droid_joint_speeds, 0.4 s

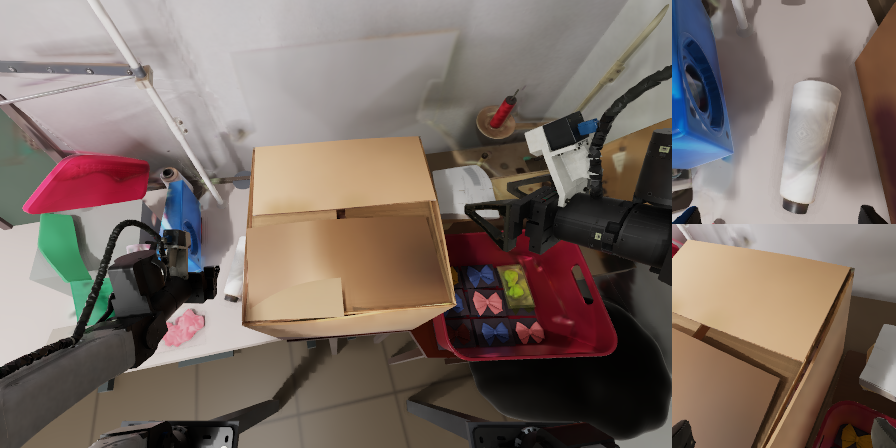R joints 7 71 72 -42 -26 -6, 336 -191 488, 62 53 -58, 52 -83 -21, 93. L joints 7 84 22 14 5 6, 323 334 215, 67 -1 -74, -1 -100 0, 80. Camera 112 31 850, 45 0 -89, 0 -100 0

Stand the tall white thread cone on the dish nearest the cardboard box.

[0.00, 0.00, 0.00, 0.00, 0.00, 0.00, 0.00, 0.09, 0.82, -0.33, 1.12, 0.23, 0.22, 0.14]
